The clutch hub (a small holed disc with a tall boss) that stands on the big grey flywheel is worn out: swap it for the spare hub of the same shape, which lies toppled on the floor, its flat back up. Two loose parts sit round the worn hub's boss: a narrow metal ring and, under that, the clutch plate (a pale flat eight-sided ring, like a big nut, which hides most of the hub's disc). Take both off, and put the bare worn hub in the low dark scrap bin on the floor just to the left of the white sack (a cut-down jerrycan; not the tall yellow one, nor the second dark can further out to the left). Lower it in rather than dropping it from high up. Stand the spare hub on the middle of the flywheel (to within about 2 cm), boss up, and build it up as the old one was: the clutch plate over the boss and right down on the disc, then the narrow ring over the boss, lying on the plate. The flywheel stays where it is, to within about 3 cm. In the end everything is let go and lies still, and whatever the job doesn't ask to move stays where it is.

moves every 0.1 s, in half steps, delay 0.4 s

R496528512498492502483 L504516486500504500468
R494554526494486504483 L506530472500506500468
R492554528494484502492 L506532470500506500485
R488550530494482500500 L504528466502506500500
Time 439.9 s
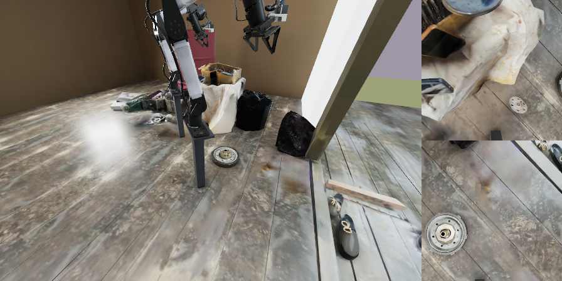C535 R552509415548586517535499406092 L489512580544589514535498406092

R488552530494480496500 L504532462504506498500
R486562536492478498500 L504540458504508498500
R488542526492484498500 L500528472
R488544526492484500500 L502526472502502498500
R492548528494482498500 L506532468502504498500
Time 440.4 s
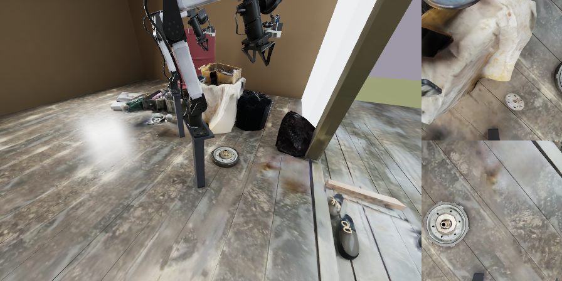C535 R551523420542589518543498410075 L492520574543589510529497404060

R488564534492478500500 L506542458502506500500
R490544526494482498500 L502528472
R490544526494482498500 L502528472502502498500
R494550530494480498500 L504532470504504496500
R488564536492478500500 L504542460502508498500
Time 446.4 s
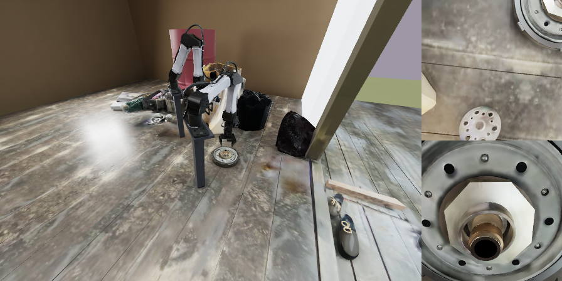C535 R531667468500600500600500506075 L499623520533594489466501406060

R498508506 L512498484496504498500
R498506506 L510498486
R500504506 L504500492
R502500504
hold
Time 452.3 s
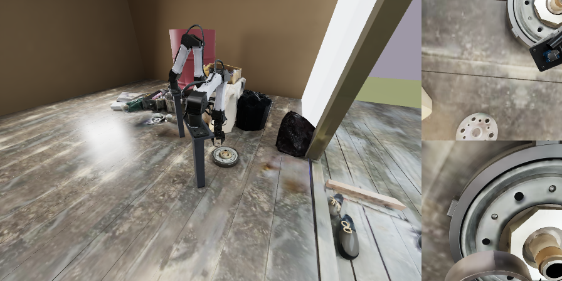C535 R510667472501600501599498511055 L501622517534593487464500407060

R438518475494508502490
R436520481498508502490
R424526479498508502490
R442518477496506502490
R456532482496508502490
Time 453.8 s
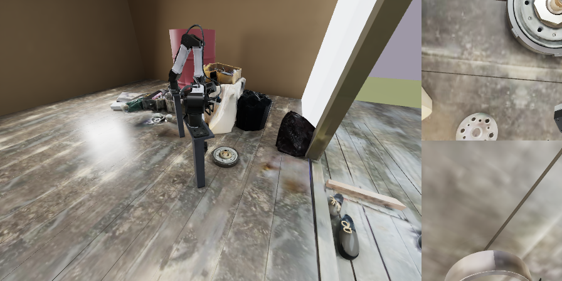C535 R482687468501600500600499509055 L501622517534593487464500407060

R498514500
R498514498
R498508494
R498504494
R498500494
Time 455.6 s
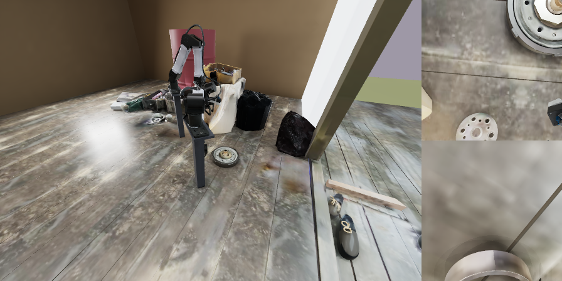C535 R482693468501600501600499508055 L501622517534593487464500407060

R500498504
R500500506
R500500506
hold
hold
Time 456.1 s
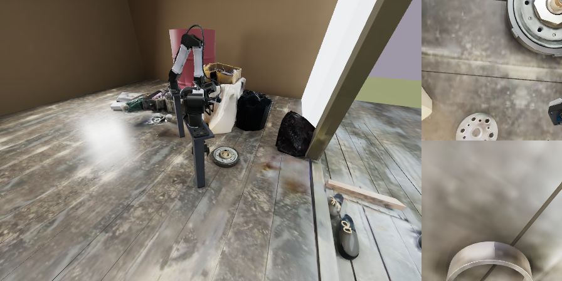C535 R482692467501600498600499508091 L501622517534593487464500407060

R500482514
R500466528
R508438532
R514416534
R520412530508498500500
R532416524508498500500
R544420512
R552420509
R540440516506496498500
R552454525508494498500
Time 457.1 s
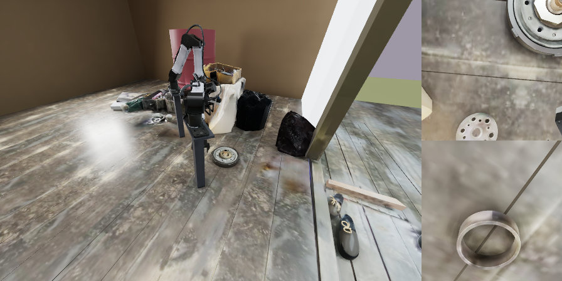C535 R483679468500600497600500508091 L501622517534593487464500407060

R570464519506494498500
R588462519506494498500
R570470517504494498500
R568474519504490498500
R576476515504490498500
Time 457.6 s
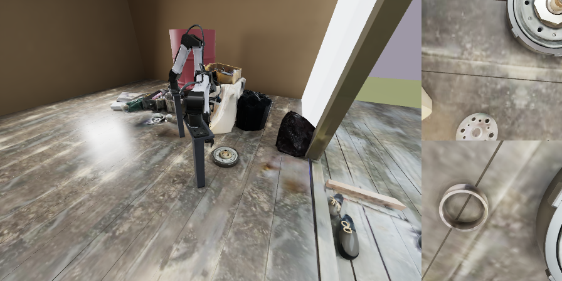C535 R492669467500600498600500507091 L501622517534593487464500407060

R592476523506492498500
R582478531508494496500
R582484537510492496500
R584488533508490496500
R588492529506492496500
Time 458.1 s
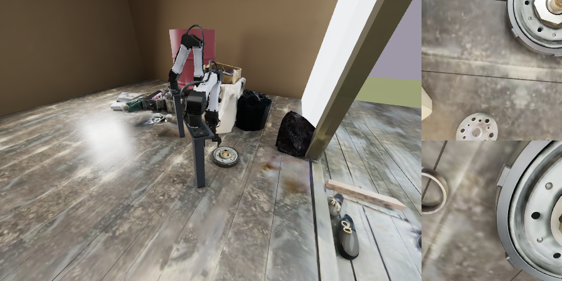C535 R506665464499600495600501506091 L501622517534593487464500407060

R584494525506494496500
R566504519506492496500
R550514513504492496500
R536520504500494498500
R526526494
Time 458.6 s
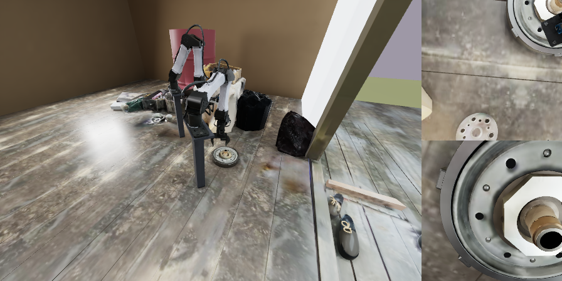C535 R522664468500600499600500506091 L501622517534593487464500407060

R520526488
R520524488
R520522490
R520522492
R520520490
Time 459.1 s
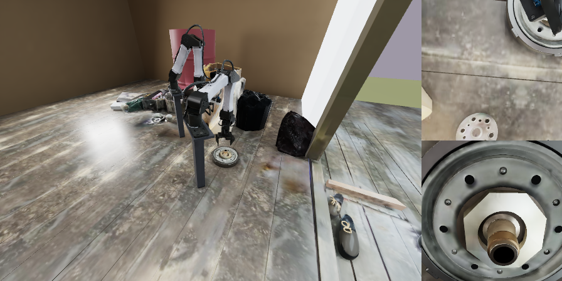C535 R528666470501600500600499509091 L501622517534593487464500407060

R514518490
R510514490
R506512490
R506512490
R506512490
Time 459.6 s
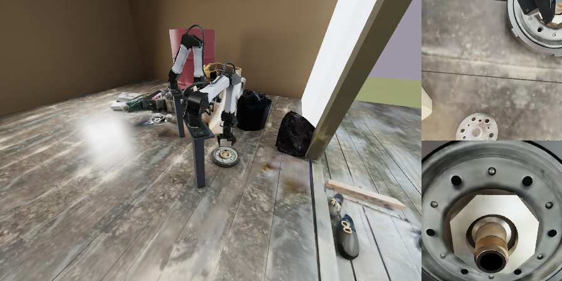C535 R530668470501600501600499509091 L501622517534593487464500407060

R506512490
R504510490
R504506494
R504502498
hold
hold
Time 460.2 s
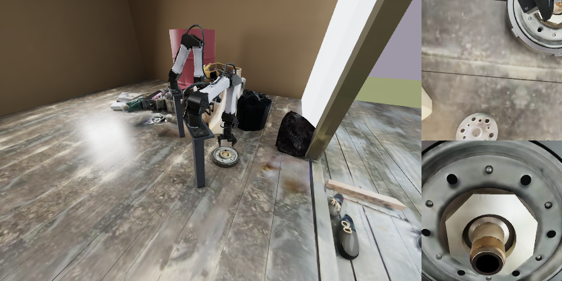C535 R531669469500600500600500509091 L501622517534593487464500407060

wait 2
R498526496
R494552492
R492548490
R494546492
R504540506
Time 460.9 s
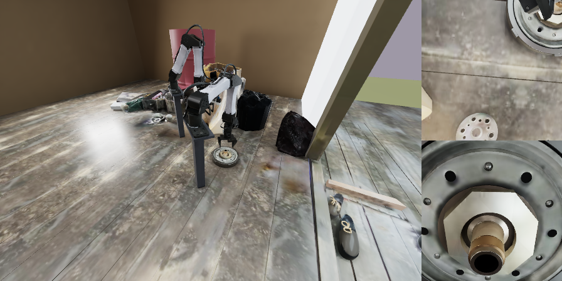C535 R531670470500600500600500510091 L501622517534593487464500407060

R508532512
R504518506
R502506506
R506512508
R506522508
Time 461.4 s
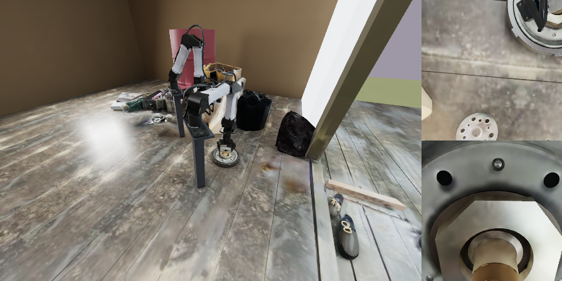C535 R530681467499600498600501509091 L501622517534593487464500407060

R502524504
R500514502
R502504504
R504500508
R504500506
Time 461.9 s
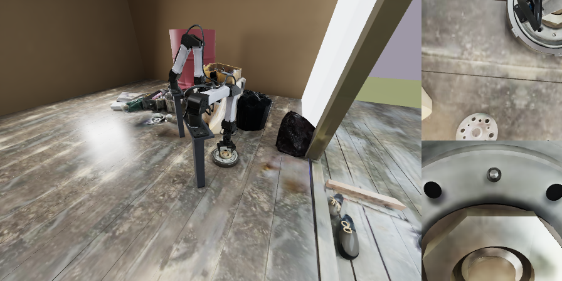C535 R530684467499600498600501509091 L501622517534593487464500407060

R504500506
R502500506
R504500506
R502500504
R508500502
R512500502
R516500500
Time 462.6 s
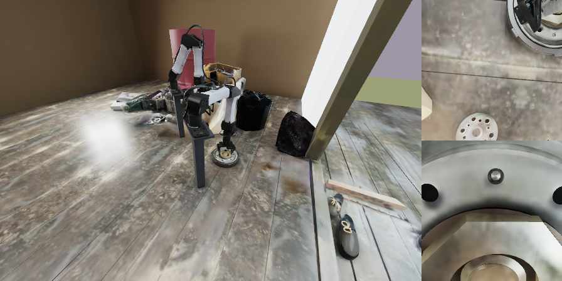C535 R530685468500600499600500509091 L501622517534593487464500407060

R516500500
R510500498
R502500496
R498500494
R498504494
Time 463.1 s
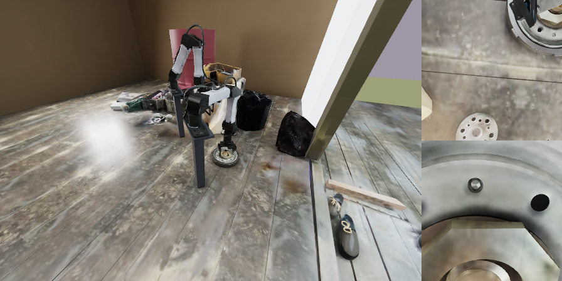C535 R533685469501600500600499509091 L501622517534593487464500407060

R498508494
R496510494
R496508492
R496504494
R498502494
R498500496
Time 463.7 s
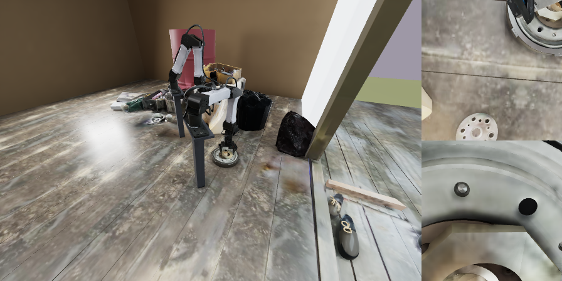C535 R534686469501600501600499509091 L501622517534593487464500407060

R498500494
R496500494
R498500496
hold
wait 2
R500502498500502500460
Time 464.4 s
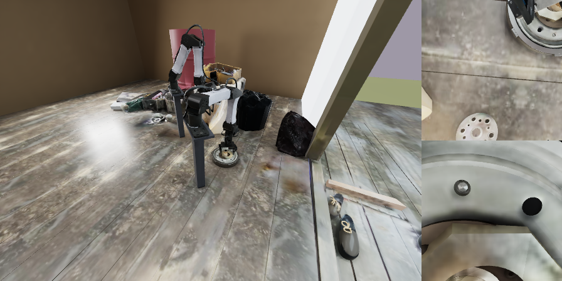C535 R533686469501600500600499509091 L501622517534593487464500407060

R500502498500500500460
R498500498500500500460
R498500498500500500460
R500500498500500500460
R506486510
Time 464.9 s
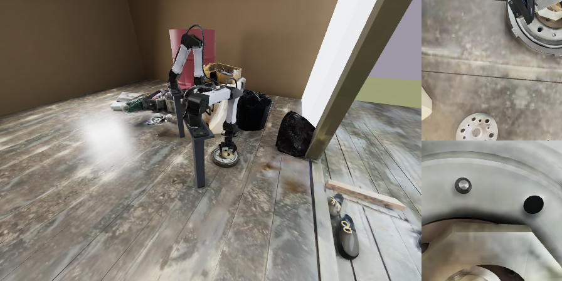C535 R533686469501600500600499509088 L501622517534593487464500407060

R512472522
R510450524
R510426526
R514406532506502496490
R522396542508502494490
R524392542510502494490
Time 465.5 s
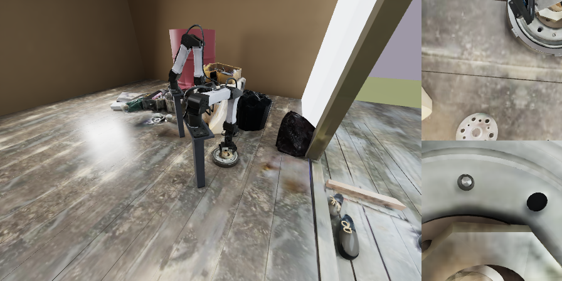C535 R532686467499600497600502509088 L501622517534593487464500407060

R518390534508502494490
R522414508506516494490
R528436486506530494490
R534466466506542496490
R541482452506550496490
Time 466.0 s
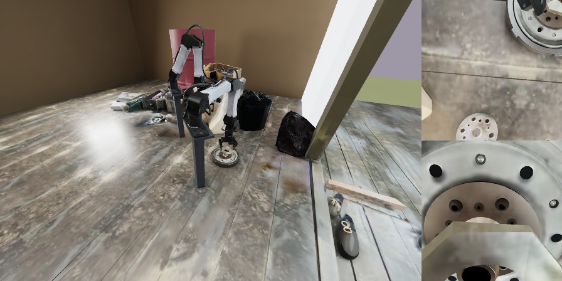C535 R533669468498600497600502509088 L501622517534593487464500407060

R544488457506552494490
R541494454506552494490
R537498454504552494490 L510518480500504500500
R533502448504552496490 L522538460500508500500
R520502462502538498490 L522536462500506498500
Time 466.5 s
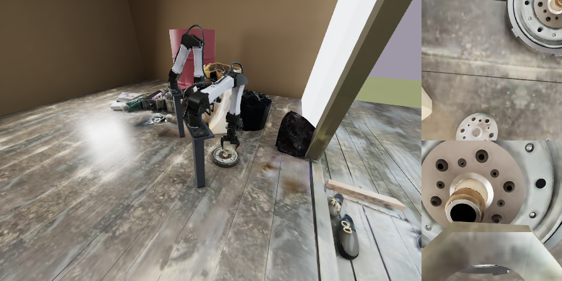C535 R537667456498600497598501482088 L501622517534593487464500407060

R510506462500534500490 L524538460500506498500
R508510460500532500490 L529542454500506500500
R508512458500534502490 L535550448500506500500
R511512452500536502490 L535552446500506498500
R513510452502538500490 L533554448500506500500
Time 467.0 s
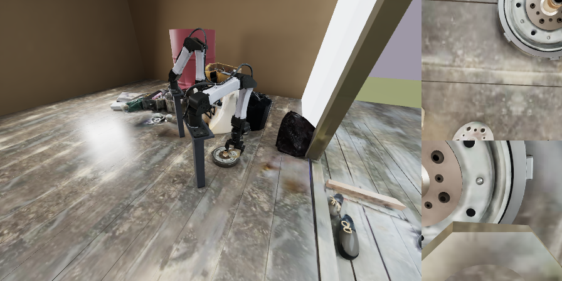C535 R544668447500600499590499456088 L505629510533593485459500409060

R514510458502536498490 L531554450502506500500
R512510456500536500490 L531554450502506500500
R510512456500536500490 L529556448502506500500
R514510458502536500490 L529556452502504502500
R518512460502536498490 L529558452502506502500
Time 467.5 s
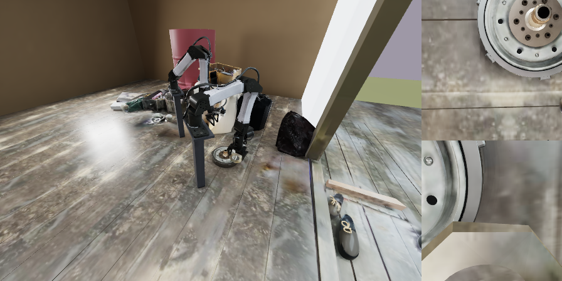C535 R547671438500600499579499438088 L511639499533593482453499412060

R522512460502536498490 L531558450502506500500
R524514464502534496490 L529556450502506500500
R526536472502530496490 L525558450502508500500
R522554480502524496490 L527554454502508500500
R516560486502520498490 L524550458502506500500
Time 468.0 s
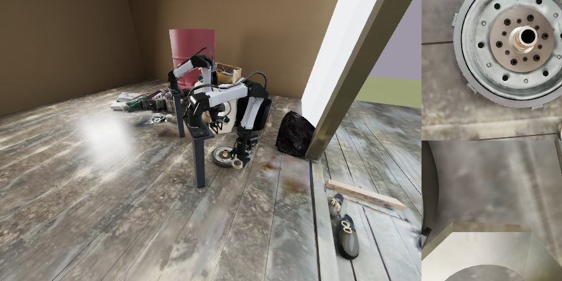C535 R548674428498600498562500422088 L518650488532593480448499415060

R510546490502516498490 L516540470
R514536498502510496490 L512532474502506500500
R516530504502506496490 L510528480
R514526506 L508526484
R510522506 L506524488
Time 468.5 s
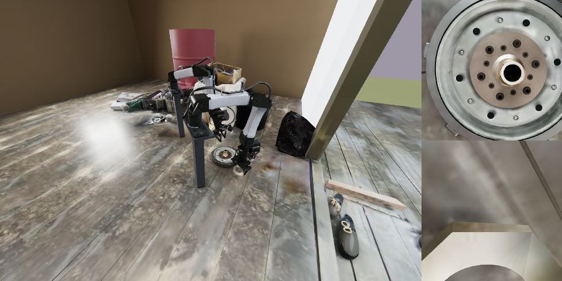C535 R550686421498600498549500413088 L524661477531592478444499417060

R508518504 L502522492502504502500
R510514506 L502520492
R510514506 L500518492
R510512506 L500518490502504502500
R508512504 L500518492
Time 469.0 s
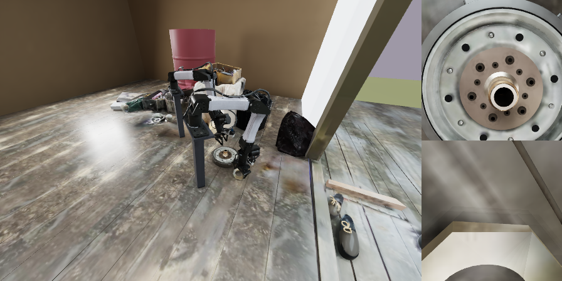C535 R551691422499600499549499413088 L527664474531592478443499418060

R506508504 L498516496
R506502504 L496512500
R506498504 L494512502
R506496504 L496510502
R506496504 L494510502
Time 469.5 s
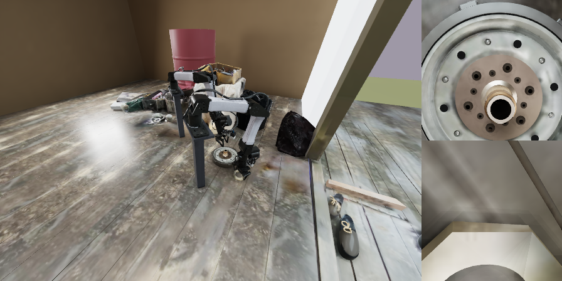C535 R551695422500600499549499413088 L528666472531593478442499419060

R506496504 L494510502
R506496504 L496508502
R506496504 L498506500
R506496504
R506496504
R506496504
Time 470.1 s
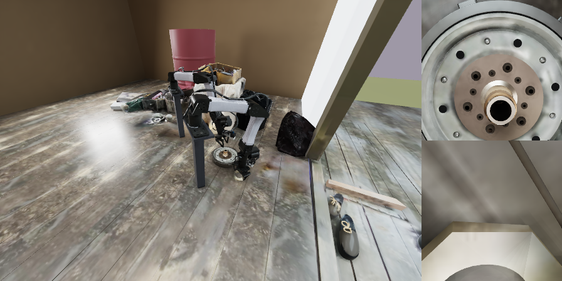C535 R551695422500600499548499412088 L527667472530593478441500419060

R506496504
R506496502
R506496502
R506496502
R506496502
R506498502
R506498502
R506498502
R504498502
R506498502
R504498502
R504498502
R504498502
R504498502
R504498502500500500514 L500526494
R504498502 L500546488
R504498502 L496558490
R504498502 L492542498
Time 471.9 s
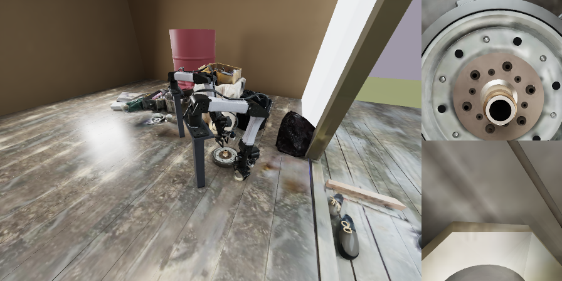C535 R551695422500600499547499412088 L528668472530593478441500419060

L502530496
L514520490
L516518488
L510520494
L506520496
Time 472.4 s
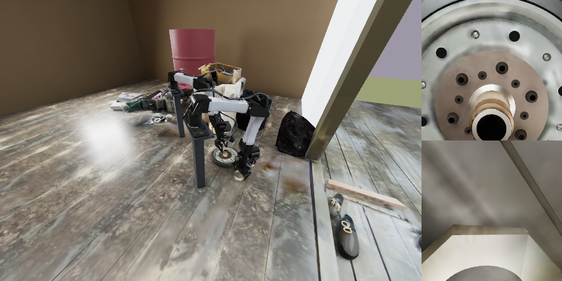C535 R552694422500600499547499412091 L526677470528593479440500420060

L506516496
L506514496
L508512494
L506512496
L504508498
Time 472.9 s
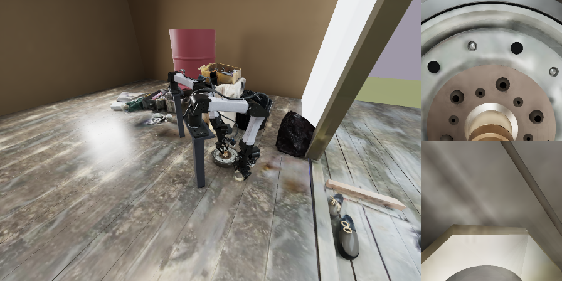C535 R552694422500600499547499412091 L529681469529593478440500420060

hold
hold
L504498498
hold
hold
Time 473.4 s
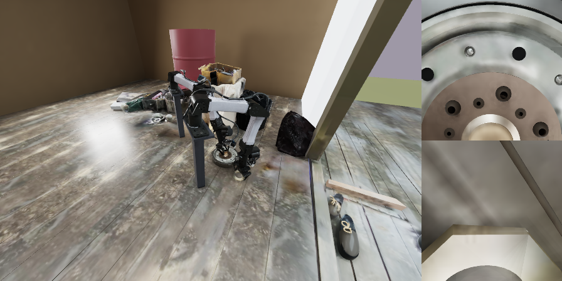C535 R552694422500600499547499412091 L529684468529593478440500420060

hold
hold
L500500502500500500460
L500500502500500500460
L500500502500500500462
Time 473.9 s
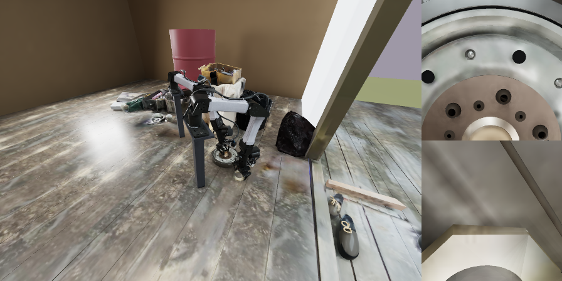C535 R552694422500600499547499412091 L530683468529593478441499420060

L500500502500500500472
L498500502500502500472
L498500500500502500472
R512488502 L512488492
R524476506 L524474482
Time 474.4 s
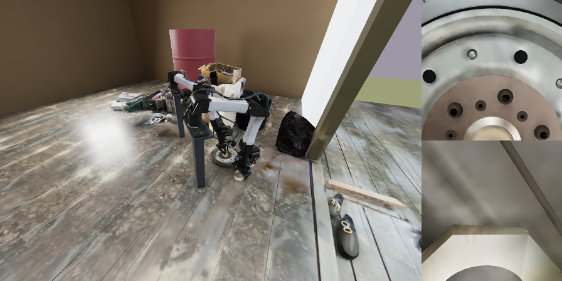C535 R552694422500600499547499412091 L530683468530593478441500419029

R530444508 L518436486
R530416508 L510400494498500494490
R506394502504506490500 L498360508496496494490
R480388494506510486500 L510322502492494488490
R470430492504510492500 L540338476488494482490
R474470492502506500500 L560374461486496480490
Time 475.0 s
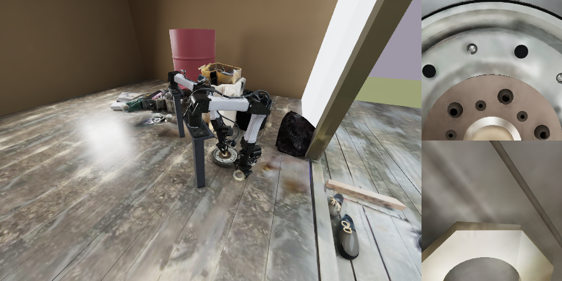C535 R555687423499600499547499412091 L526683471525595482441500419029

R474456490504510494500 L538380488488490482490
R466420488508516486500 L498372530494482488490
R466400488508518484500 L481354554496476490490
R470406488508518486500 L493338550492472484490
R480442492506514492500 L510344536490474480490
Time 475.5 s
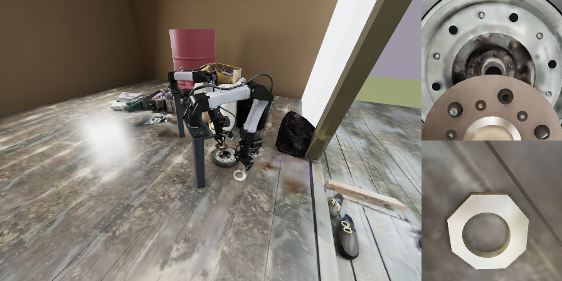C535 R552670422508600502543499410091 L520664476525595482443499418029

R486474494504510498500 L516360532490474482490
R488496494 L514380534492476484490
R492500496 L516406528494480486490
R494500496 L514408528494482484490
R492500496 L510402532494482484490
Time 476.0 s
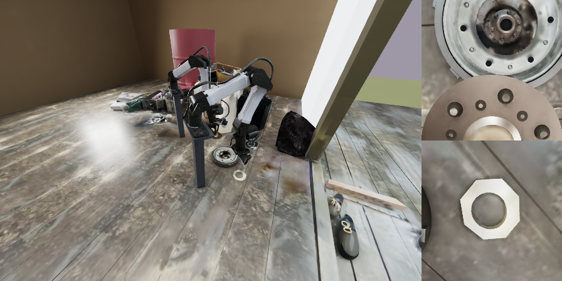C535 R548656421516599505536499407091 L510645487528595485453500412029

R494500496 L504392538494480484490
R494500496 L516406526494482484490
L514408528494482484490
L502408538496480488490
L491402550496480488490
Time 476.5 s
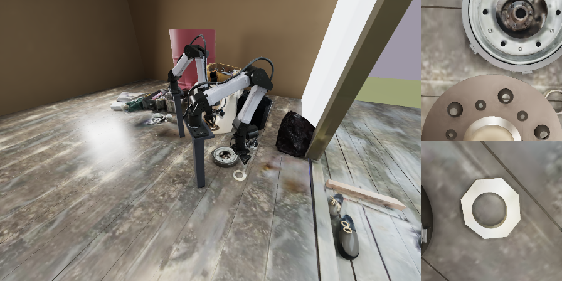C535 R548656421516599506535500406091 L504631496530595488462500407029

L504416536496482486490
L506416534496482486490
L496416540496482488490
L487408552496480488490
L500422538496482486490
